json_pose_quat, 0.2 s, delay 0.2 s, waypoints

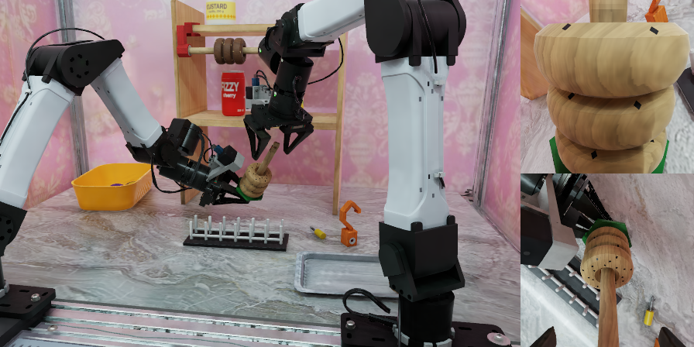R 337 -73 184, 33 27 -90, 68 -73 3, 73. L 412 -4 65, 18 -90 -40, -85 6 -52, 20. Camera -508 -185 358, 96 15 -25, 16 -99 0
{"right": {"position": [0.337, -0.073, 0.184], "rotation": [0.067, -0.907, -0.360, -0.211], "gripper": 0.073}, "left": {"position": [0.412, -0.004, 0.065], "rotation": [0.207, 0.461, -0.699, 0.507], "gripper": 0.020}}

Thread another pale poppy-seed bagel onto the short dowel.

{"right": {"position": [0.307, -0.107, 0.215], "rotation": [0.066, -0.906, -0.360, -0.212]}, "left": {"position": [0.412, -0.005, 0.065], "rotation": [0.209, 0.460, -0.698, 0.508], "gripper": 0.008}}
